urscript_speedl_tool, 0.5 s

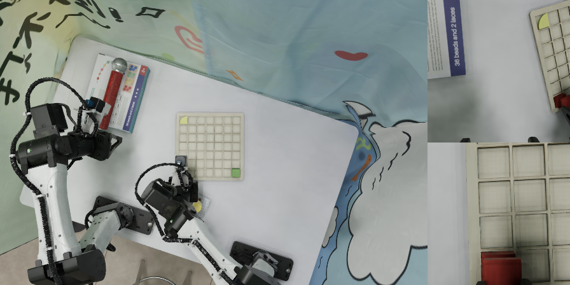R -96 998 -69, 0 89 46, 100 2 -3, 24. L -275 862 45, 41 89 19, 89 -34 -29, 39. Camera 1034, 0 100 4, 100 0 0

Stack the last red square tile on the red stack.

speedl(in_tool([-0.002, 0.000, 0.002, -0.01, 0.01, 0.00]), a=5) # right
rq_move(204) # right
speedl(in_tool([0.000, 0.000, 0.000, 0.00, 0.00, 0.00]), a=5) # left
rq_move(148) # left
